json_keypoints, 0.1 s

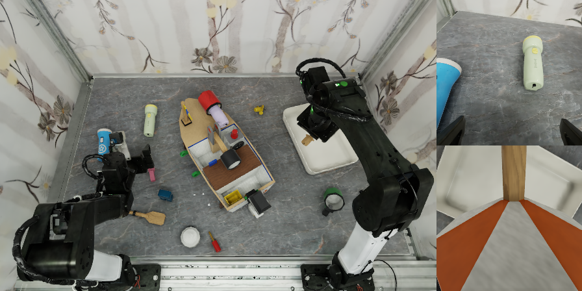R 394 -258 158, 17 -21 -96, -75 -66 2, 12. L 385 323 62, 89 5 -46, 9 -99 6, 101. Camera 2 36 858, 45 0 -89, 0 -100 0
{"right": {"points": [373.3, -232.2, 273.4, 405.5, -247.4, 157.7, 381.8, -268.5, 158.3]}, "left": {"points": [278.3, 317.4, 117.6, 389.8, 262.6, 66.2, 379.4, 383.3, 58.3]}}

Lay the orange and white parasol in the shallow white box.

{"right": {"points": [409.8, -242.6, 259.3, 435.4, -266.3, 144.0, 419.2, -278.1, 144.6]}}
